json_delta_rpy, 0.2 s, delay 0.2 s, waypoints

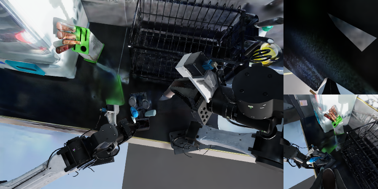R 115 -105 437, 58 59 -56, 70 -71 -3, 18. L 80 1 128, 26 -80 -54, 17 -51 84, 0. Camera -2 4 837, 27 -6 -96, -18 -98 1

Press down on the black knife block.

{"right": {"position": {"x": -17.8, "y": 13.5, "z": 0.0}, "rotation": {"roll": 1.4, "pitch": 0.6, "yaw": 1.0}, "grip": 0.00}, "left": {"position": {"x": -2.8, "y": 6.6, "z": -14.0}, "rotation": {"roll": 2.2, "pitch": 0.8, "yaw": -0.4}}}
